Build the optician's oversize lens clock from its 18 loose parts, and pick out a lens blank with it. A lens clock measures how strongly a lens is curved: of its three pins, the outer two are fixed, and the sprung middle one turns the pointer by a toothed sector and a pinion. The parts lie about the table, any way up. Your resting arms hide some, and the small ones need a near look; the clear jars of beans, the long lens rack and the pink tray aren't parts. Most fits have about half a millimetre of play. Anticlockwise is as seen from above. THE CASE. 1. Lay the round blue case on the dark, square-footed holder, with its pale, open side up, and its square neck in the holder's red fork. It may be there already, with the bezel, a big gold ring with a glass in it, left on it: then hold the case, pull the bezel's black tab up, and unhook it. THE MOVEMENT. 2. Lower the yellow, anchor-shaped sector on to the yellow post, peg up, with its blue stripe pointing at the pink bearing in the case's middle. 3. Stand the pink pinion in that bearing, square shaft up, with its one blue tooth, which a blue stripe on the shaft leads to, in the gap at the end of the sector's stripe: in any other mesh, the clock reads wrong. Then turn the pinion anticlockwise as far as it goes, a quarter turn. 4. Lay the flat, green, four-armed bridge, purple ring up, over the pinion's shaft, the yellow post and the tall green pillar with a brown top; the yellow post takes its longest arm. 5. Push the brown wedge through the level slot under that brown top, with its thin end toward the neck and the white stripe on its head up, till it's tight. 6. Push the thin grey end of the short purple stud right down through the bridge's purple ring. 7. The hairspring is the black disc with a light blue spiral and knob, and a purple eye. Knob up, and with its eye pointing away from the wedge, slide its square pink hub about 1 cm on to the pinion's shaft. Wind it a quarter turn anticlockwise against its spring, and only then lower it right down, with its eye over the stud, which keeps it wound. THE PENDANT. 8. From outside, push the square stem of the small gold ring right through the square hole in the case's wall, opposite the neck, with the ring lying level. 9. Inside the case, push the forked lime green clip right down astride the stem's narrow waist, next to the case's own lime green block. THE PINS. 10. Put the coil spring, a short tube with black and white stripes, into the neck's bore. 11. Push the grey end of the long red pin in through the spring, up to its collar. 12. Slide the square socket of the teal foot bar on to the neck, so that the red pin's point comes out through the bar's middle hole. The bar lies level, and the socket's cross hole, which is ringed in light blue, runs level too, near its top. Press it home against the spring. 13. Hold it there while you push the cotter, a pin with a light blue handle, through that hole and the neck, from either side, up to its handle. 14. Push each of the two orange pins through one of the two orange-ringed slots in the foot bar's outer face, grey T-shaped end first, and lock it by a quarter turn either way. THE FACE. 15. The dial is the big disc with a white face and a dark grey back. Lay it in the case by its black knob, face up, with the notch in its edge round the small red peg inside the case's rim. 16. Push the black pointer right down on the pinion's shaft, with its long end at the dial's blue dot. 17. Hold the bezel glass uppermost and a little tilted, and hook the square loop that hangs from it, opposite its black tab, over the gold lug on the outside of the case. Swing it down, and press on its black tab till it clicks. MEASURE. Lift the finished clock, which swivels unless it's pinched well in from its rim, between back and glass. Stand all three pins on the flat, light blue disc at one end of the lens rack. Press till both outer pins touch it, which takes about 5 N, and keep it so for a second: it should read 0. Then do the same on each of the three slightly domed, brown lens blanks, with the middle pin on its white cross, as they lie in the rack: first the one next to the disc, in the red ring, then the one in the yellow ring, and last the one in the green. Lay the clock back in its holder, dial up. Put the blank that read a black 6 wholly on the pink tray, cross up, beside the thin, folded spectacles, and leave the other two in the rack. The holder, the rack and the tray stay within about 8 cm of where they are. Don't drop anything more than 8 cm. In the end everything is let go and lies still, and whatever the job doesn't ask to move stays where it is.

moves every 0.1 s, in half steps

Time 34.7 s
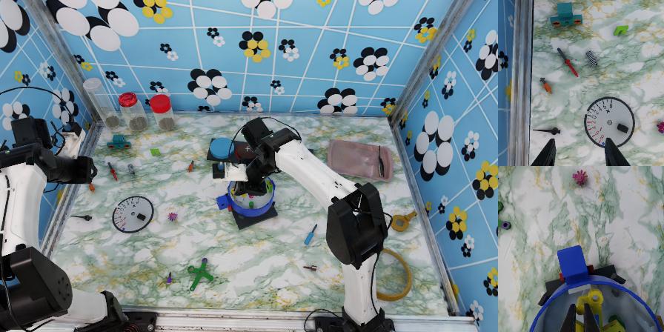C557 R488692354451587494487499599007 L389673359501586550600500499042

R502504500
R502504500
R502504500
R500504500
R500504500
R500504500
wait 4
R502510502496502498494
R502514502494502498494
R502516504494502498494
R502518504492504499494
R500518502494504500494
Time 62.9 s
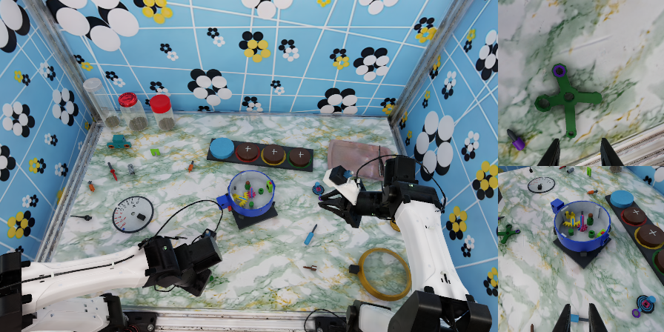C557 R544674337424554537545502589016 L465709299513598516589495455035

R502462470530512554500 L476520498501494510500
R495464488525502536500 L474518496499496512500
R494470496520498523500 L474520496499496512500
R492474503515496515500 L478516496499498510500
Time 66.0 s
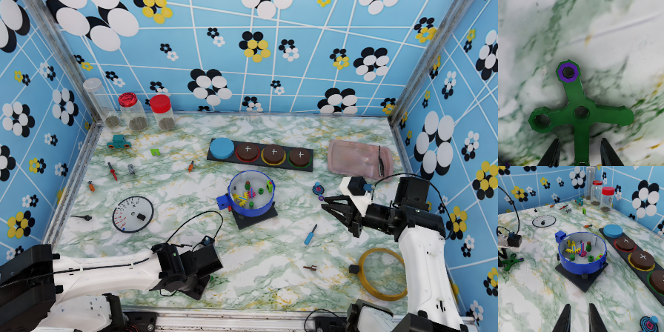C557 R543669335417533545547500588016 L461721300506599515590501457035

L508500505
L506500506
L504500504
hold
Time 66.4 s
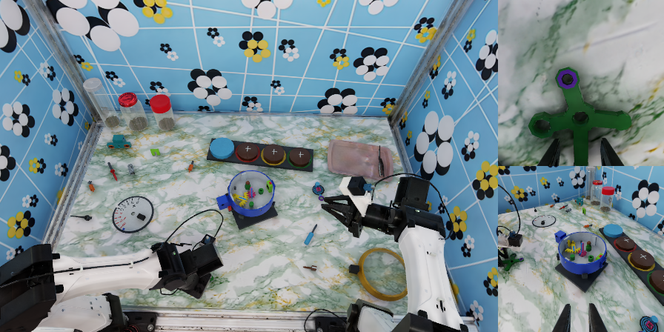C557 R544669335417533545548500588016 L462721301508598516590500456035

hold
hold
L500500498498500500465
L500500498498500500465
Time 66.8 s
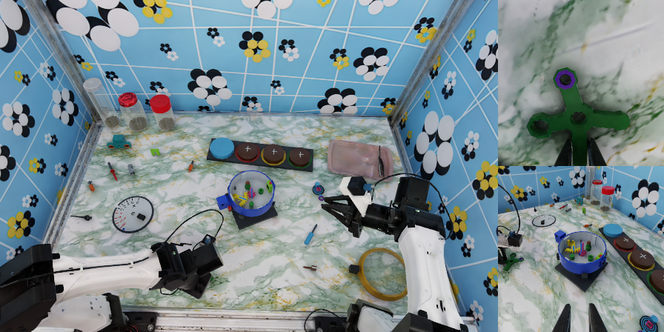C557 R544669335417533545548500588016 L462721300508598516590500456013

L500500498498498500485
L500500498500498500490
L500500498500498500490
L500500498500500500490
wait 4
L500478500
L500458500
L513432509502502498490
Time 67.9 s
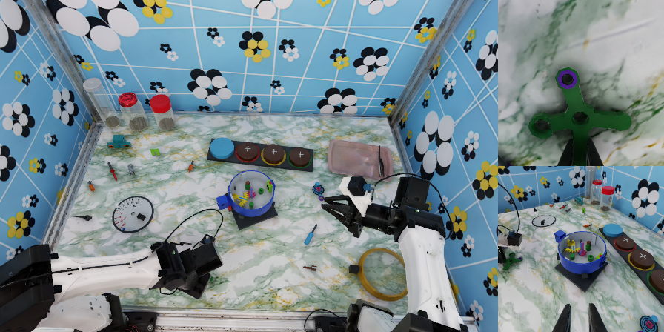C557 R544669335417533545548500588016 L462719300507599515590500456011

L527410518504506494490
L551396540505518492490
L564390553505528492490
L574390571506540496490
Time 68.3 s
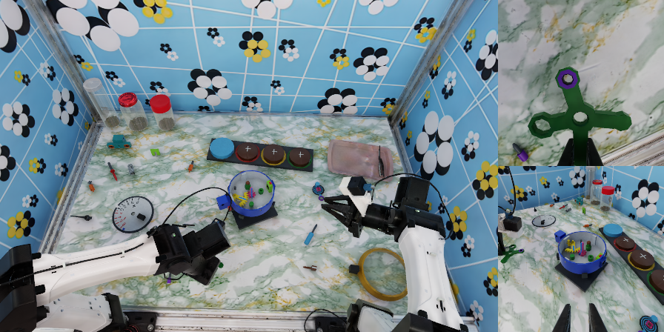C557 R544669335417533545548500588016 L471703307515597517587496451011

L574396579506548502490
L571404585506556506490
L565406589507562508490
L558414600507568510490
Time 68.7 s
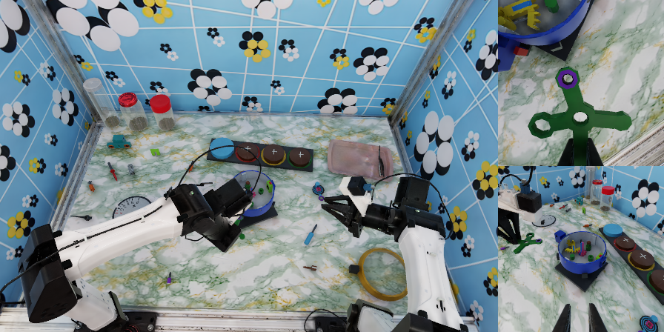C557 R544669335417533545548500588016 L485688323519596518574498433011

L554422606505572510490
L541442615505580512490
L533458620503586514490
L515492613499586516490
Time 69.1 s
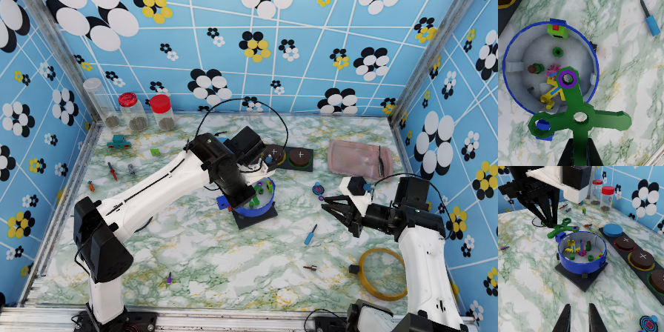C557 R544669335417533545548500588016 L495678346522596516549503413011

L502518604495586516490
L489548561489570515490
L486560527487556513490
L488554495489538509490
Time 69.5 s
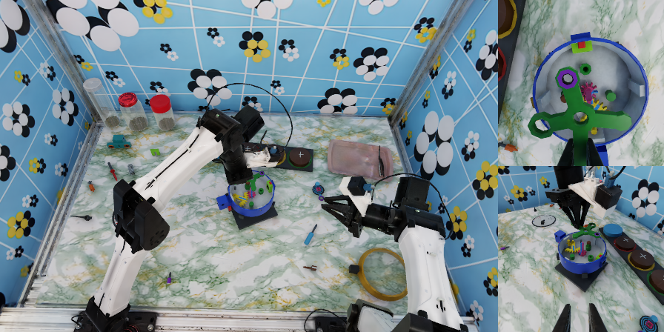C557 R544669335417533545548500588016 L493685360518598508525503403011

L499538490494526502490
L506524494496516498490
L510504501502510494490
L514490505503508492490
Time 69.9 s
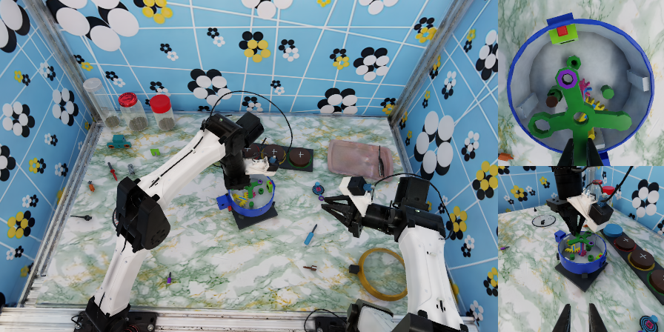C557 R544669335417533545548500588016 L492691358514599502516500401011

L512490503503506492490
L510490501502506494490
L510490501502504494490
L508490501502504494490
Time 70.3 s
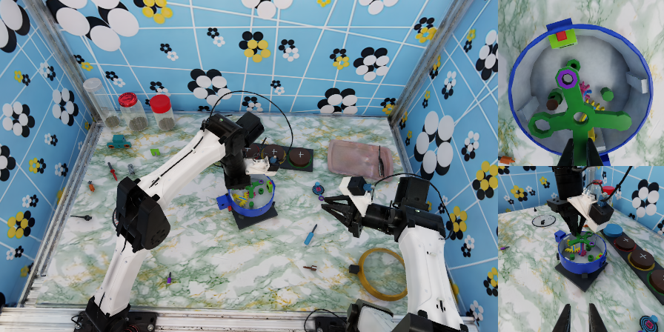C557 R544669335417533545548500588016 L492691358515599502515499401011

L506490502502502496490
L504490504
L504492502
L502492502
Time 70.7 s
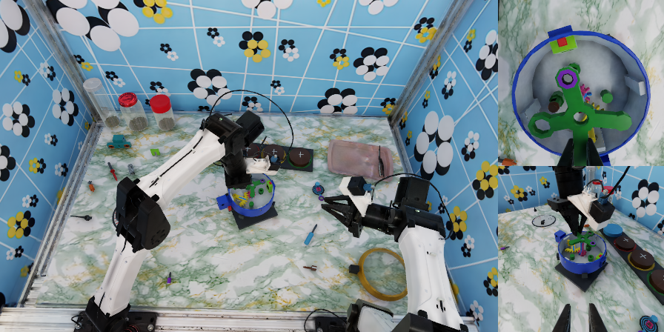C557 R544669335417533545548500588016 L493690359517599502514500401011

hold
hold
hold
hold
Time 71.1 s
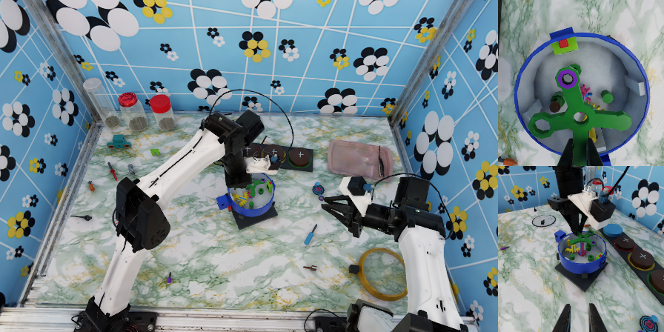C557 R544669335417533545548500588016 L493690359517598503514500401011

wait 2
L496510498
L494518498
L496518498
L496516498
L500508502
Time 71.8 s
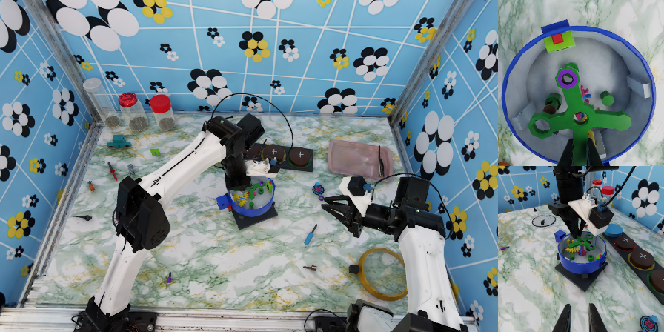C557 R544669335417533545548500588016 L493693358516599501514498401011

L500512500
L500510502
L500508502506502496490
L500504502506502496490
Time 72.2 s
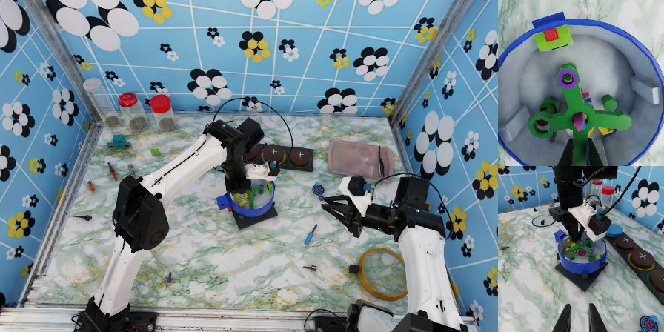C557 R544669335417533545548500588016 L493697358516599500514498401011

L502498502506502496490
L502494502
L502494502
L500494500
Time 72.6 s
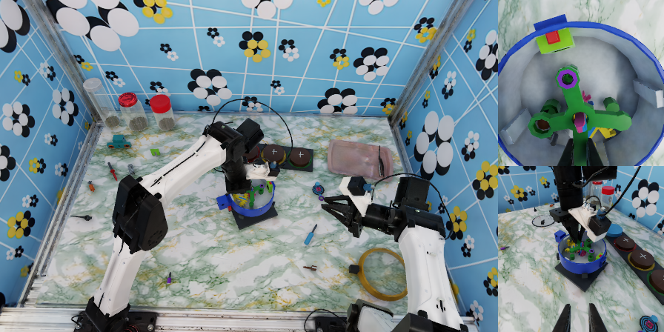C557 R544669335417533545548500588016 L493697358517599501513499401011

L498492498
L498492498
L498494498
L500494500
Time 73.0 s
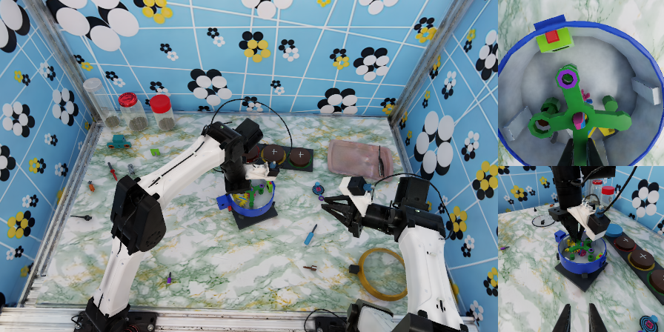C557 R544669335417533545548500588016 L493696358517598502513500401011

hold
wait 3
L500506500
L500510500
L500512500498498502490
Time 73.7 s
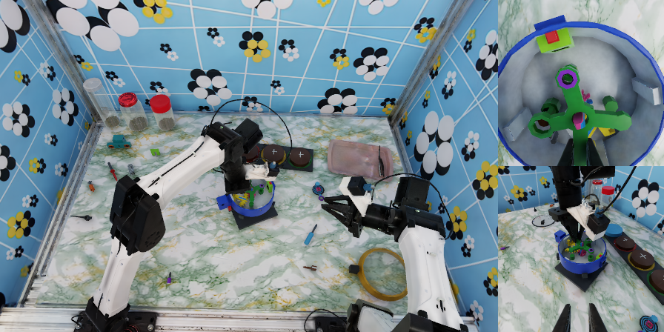C557 R544669335417533545548500588016 L493697358517598502513500401011

L500512502
L500514502
L500518504
L500524502
